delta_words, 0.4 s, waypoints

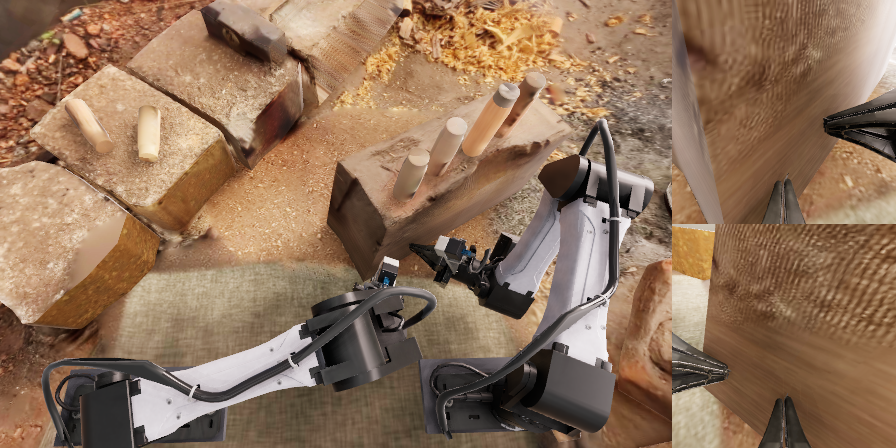R 179 728 231, -87 15 47, 46 -11 88, 0. L 113 737 194, 31 26 91, 95 1 -33, 0. Camera 784, 1 93 37, 100 -1 0

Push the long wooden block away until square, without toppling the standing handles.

R left 5 down 15 tipnear 6 cw 2 tipright 1 L left 20 down 2 away 12 tipaway 1 ccw 6 tipright 1
